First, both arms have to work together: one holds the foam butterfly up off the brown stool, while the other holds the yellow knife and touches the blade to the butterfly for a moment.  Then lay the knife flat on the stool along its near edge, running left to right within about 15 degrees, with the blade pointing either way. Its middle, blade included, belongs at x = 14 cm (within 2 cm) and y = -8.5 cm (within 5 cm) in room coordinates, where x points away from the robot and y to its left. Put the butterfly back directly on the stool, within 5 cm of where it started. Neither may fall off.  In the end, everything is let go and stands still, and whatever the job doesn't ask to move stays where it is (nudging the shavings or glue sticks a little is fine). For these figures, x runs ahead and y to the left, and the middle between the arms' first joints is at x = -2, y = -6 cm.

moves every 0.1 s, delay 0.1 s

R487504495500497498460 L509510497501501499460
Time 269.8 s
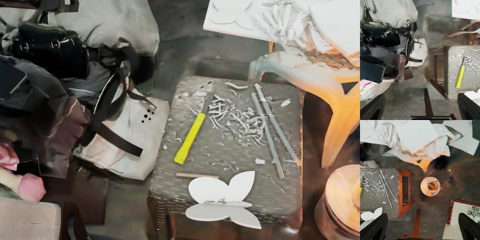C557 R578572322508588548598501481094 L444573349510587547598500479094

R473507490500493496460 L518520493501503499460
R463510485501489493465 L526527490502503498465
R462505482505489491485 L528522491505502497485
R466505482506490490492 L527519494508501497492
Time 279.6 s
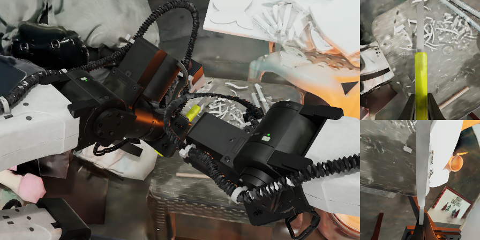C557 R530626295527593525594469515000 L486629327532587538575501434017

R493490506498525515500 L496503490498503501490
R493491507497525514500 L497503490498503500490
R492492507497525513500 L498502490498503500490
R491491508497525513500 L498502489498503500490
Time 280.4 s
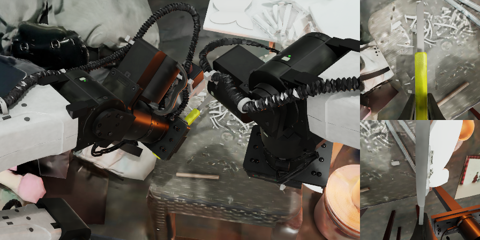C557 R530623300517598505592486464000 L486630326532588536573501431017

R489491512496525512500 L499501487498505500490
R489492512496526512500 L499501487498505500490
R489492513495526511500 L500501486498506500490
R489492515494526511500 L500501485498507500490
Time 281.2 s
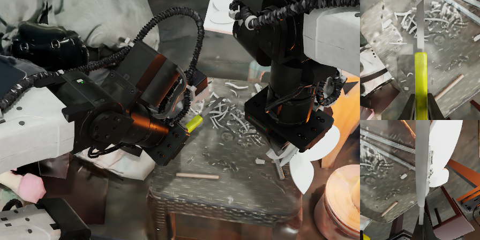C557 R528621309500599488562490422000 L486629323533589532567502425017

R487495519492526510500 L502502480497510501490
R487496520491526510500 L502502479497510501490
R486497521491525510500 L503501479497511500490
R484498522490525510500 L504501478497511500490
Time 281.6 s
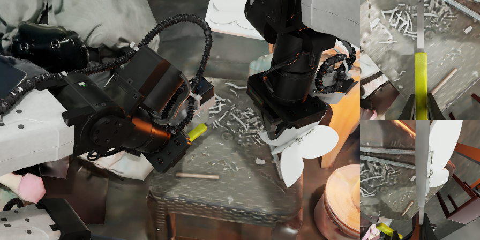C557 R526621316490597480540486409000 L487630319534590528560502420017

R483499522489525510500 L505501478497511501490
R481500523489523509500 L506501478497511501490
R482501521489521509500 L505500480497510501490
R482500517490517508500 L505500483497509500490
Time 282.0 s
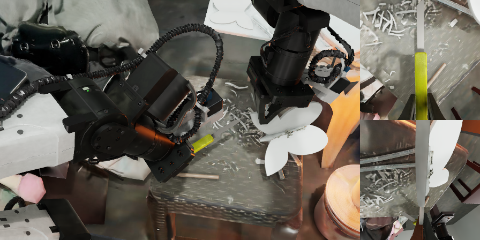C557 R523623325478594474518478404000 L489630315535591523552502414017

R486497509493512506500 L503499487498506500490
R486496507495509505500 L504499489498505500490
R486495506497506505500 L505499490498505500490
R486496507497505505500 L505499490497505501490
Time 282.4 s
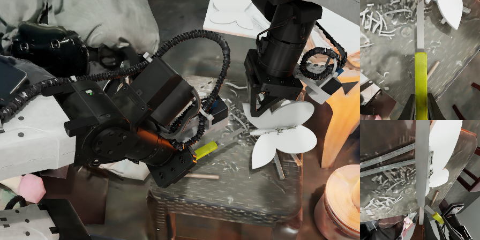C557 R520625329472592471507472404000 L490630312536591521547501412017

R487497506497504505500 L505499491497505501490
R487498505497504504500 L506498491498504500490
R488497505498503504500 L506497491498504500490
R487497506498503504500 L506497491498504500490
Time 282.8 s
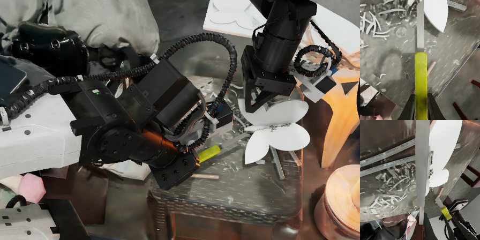C557 R519625332470591471504471405000 L491631311535592518544501410017

R488496504498502504500 L504497493498503500490
R490496501498502504500 L503497494498502499490
R491496499498501504500 L502498494
R492495498499501504500 L501498494
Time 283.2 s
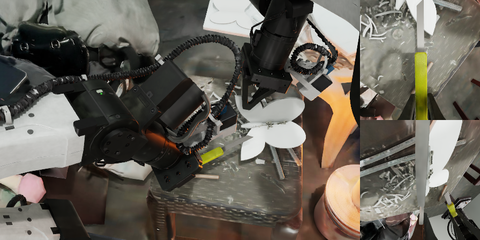C557 R518626334469590471502470405000 L492631311535592518543501410017

R492495498499500503500 L501498495
R492495498499500503500 L501498494
R493496499 L501498495
R496497499 L501498496
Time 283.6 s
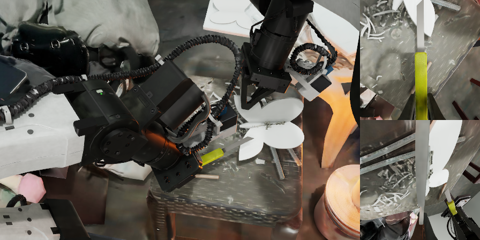C557 R517625334467590470502469405000 L492631310535592516542500409017

R497499499 L501497498
R498500499 L501497500
L501497501
hold
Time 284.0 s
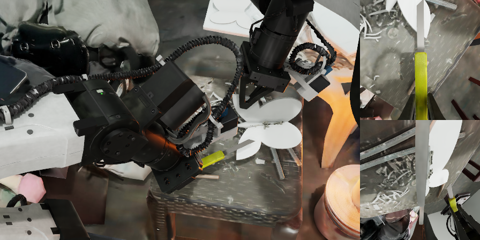C557 R516625334465589470502469405000 L493631309536592515541499409017

hold
hold
hold
hold
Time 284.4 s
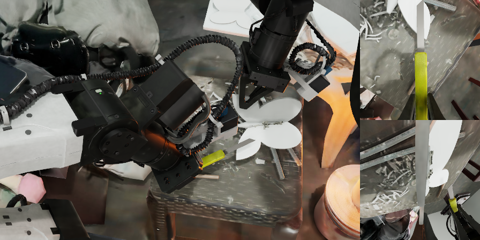C557 R516625333466589470502469405000 L493630309536592515541499409017

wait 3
L500504500499500502490
L500507500498500503490
L500510500497500505490
L499512500496500506490
L499511500497500505490
L499509500498500504490
